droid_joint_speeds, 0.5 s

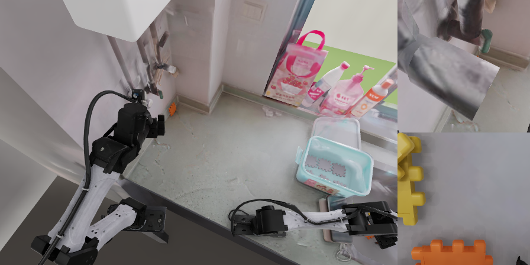R joints -88 172 139 -52 -1 -16, 22 -773 -175, 3 -10 -99, -95 -31 0, 82. L joints -22 53 66 -49 -18 -12, 277 177 302, 84 0 -55, 0 -100 0, 92. Camera -139 -15 928, 50 2 -86, 4 -100 0

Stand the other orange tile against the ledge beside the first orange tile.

[0.00, -0.01, -0.02, 0.01, 0.00, 0.01, 0.53, 0.00, 0.00, 0.00, 0.00, 0.00, 0.00, 0.00]
